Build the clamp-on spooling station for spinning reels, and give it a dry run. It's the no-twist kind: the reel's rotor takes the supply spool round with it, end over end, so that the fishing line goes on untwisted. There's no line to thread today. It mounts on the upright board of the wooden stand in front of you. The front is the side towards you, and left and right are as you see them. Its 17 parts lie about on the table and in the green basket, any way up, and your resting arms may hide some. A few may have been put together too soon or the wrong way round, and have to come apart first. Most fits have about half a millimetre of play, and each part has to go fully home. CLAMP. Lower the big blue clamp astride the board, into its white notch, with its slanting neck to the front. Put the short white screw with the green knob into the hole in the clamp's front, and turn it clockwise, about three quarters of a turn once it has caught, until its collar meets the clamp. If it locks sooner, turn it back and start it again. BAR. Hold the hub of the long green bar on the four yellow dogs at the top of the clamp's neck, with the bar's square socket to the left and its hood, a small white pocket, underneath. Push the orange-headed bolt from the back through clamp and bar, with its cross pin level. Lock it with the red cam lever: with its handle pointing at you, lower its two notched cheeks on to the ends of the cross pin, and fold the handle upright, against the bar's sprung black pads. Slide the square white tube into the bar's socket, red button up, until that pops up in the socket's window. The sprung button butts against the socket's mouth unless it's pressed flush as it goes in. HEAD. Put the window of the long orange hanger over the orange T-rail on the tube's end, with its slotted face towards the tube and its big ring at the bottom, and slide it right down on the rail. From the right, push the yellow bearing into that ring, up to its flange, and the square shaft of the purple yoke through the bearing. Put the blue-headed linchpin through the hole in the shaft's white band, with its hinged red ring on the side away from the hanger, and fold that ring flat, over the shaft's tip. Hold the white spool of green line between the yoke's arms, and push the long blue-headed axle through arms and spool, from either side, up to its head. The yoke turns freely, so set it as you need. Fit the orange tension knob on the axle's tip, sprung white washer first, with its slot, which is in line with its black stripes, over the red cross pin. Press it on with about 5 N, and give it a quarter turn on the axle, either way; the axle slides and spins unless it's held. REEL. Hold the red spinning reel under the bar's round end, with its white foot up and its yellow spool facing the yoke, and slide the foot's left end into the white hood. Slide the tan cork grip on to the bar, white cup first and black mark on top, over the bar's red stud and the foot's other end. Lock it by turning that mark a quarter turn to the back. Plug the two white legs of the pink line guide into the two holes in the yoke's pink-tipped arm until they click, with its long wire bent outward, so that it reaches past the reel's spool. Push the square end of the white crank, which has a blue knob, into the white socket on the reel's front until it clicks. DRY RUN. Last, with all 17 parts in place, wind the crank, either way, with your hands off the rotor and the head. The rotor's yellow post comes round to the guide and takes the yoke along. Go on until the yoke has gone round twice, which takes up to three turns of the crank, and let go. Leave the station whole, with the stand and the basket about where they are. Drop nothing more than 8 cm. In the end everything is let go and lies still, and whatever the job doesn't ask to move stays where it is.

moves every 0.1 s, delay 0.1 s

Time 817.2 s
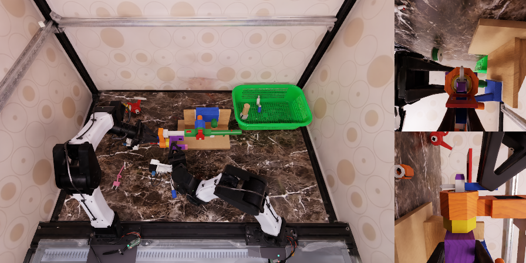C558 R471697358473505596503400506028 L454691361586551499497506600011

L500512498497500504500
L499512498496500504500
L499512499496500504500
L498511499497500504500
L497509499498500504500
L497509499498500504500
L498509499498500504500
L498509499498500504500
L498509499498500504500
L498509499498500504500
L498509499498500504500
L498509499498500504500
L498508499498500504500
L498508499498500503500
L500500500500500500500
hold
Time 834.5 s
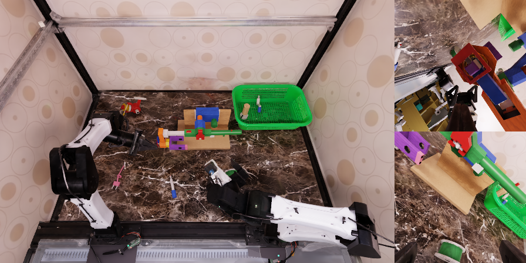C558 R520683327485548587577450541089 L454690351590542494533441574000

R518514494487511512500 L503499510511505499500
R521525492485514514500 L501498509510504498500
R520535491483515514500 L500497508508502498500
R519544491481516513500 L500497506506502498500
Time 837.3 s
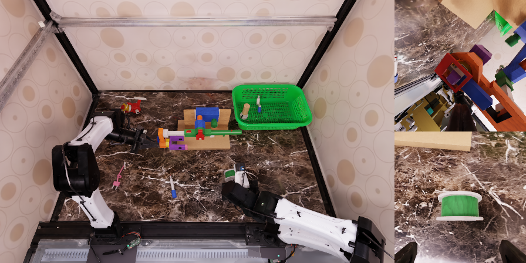C558 R536711321492575565599502511089 L455690354591542494535433565000

R501501499
hold
hold
hold
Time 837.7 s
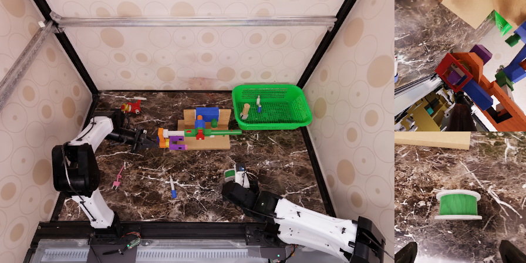C558 R536711321492576565599501511089 L455690354591542494535433565000

hold
L500499502498501499500
L500498505497501498500
L500497506497501498500
L500499509
L501502509
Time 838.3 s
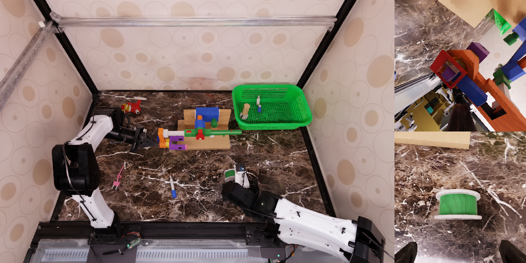C558 R536711321493576565599501511089 L455688355591541493535433565000

L501502511
L501502509
L501502510
L501503510
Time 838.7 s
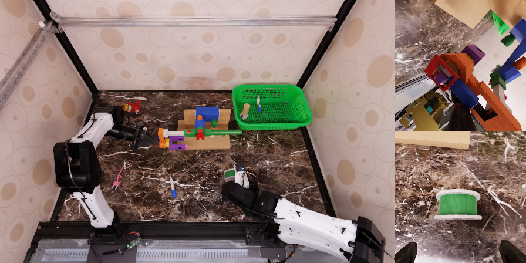C558 R536711321493576565599501511089 L455688357591541493535433566000

L501503513
L501504510
L501505510
L501505510
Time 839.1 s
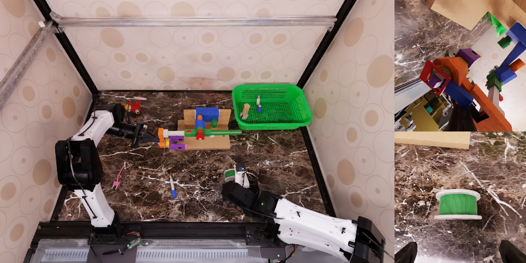C558 R536711321493576565599501511089 L455687359591541493535433565000

L501506513
L501506510
L501506509
L501507510498500500500
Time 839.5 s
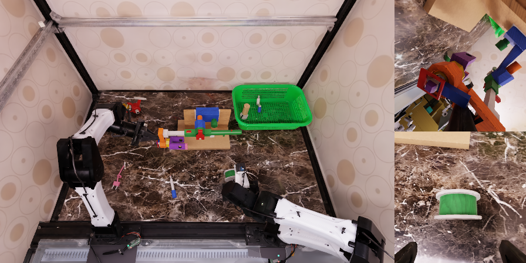C558 R536711321493576565599501511089 L455688361591541493535433565000

L501507512
L501508511
L501509511499500500500
L501510511
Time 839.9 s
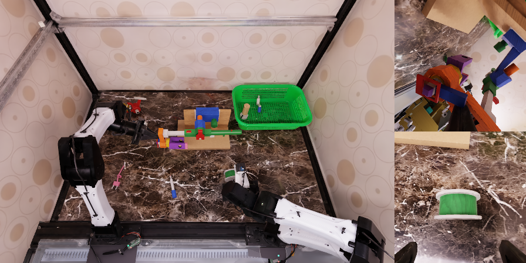C558 R536711321493576565599501511089 L455688363591541494535432565000

L500511513
L501510513
L500511512500500499500
L500511512
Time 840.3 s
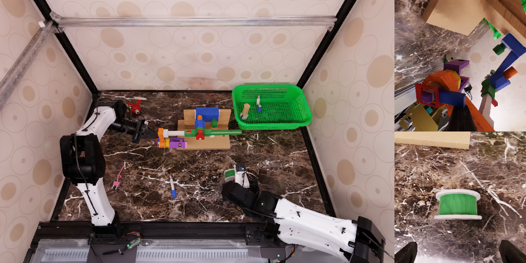C558 R536711321493576565599501511089 L455689365591541494535432565000

L500512513501500500500
L500512513
L500513513502500500500
L500514512
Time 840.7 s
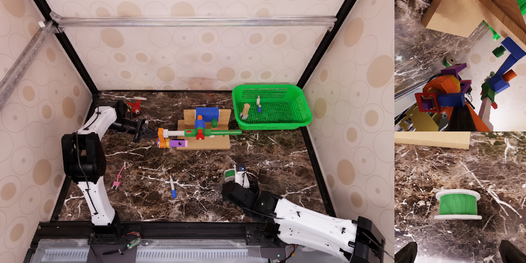C558 R536711321493576565599501511089 L455690367591541494534432564000

L500516512
L500514511
L500515509
L500515507
